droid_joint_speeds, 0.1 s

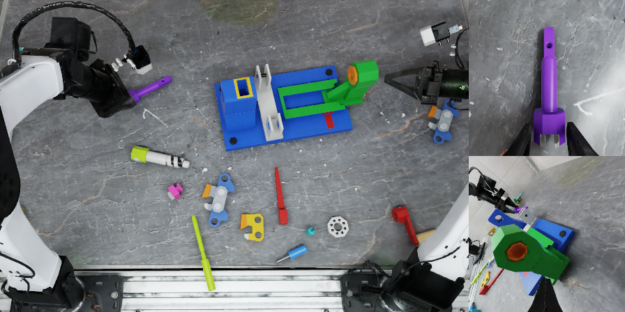R joints -25 138 100 -80 -70 -76, 417 -327 81, 25 92 -30, 64 -39 -66, 0. L joints -4 111 69 -34 18 51, 402 228 30, 24 -33 -91, -84 -54 -2, 38. Camera 3 6 815, 32 -1 -95, -1 -100 1

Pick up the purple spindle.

[0.00, 0.00, 0.00, 0.00, 0.00, 0.00, 1.00, -0.01, -0.01, 0.01, 0.00, -0.02, -0.04, 0.71]
